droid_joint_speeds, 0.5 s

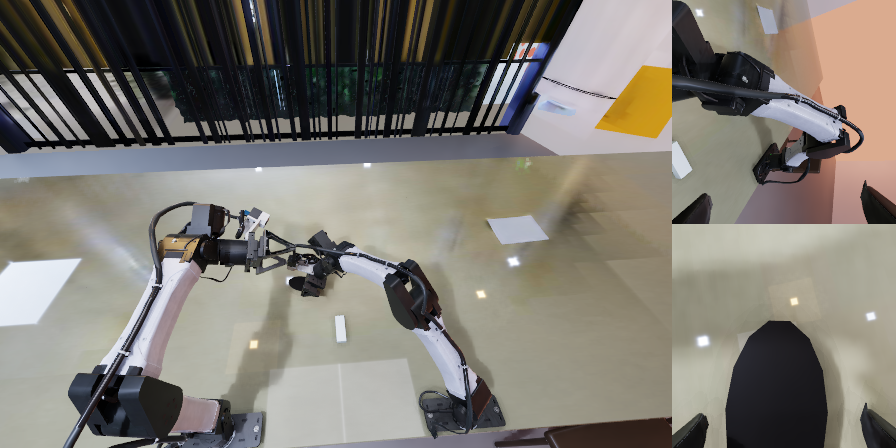R joints 39 140 113 -37 -22 -34, 404 100 33, 8 57 -82, 98 -19 -4, 91. L joints -6 85 88 -60 68 -19, 298 123 346, 12 -94 -32, -25 -34 91, 91. Camera -79 22 861, 67 -4 -74, -6 -100 0

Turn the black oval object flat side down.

[0.00, -0.01, -0.01, 0.01, 0.01, 0.00, 0.11, 0.00, 0.00, 0.00, 0.00, 0.00, 0.00, 0.00]
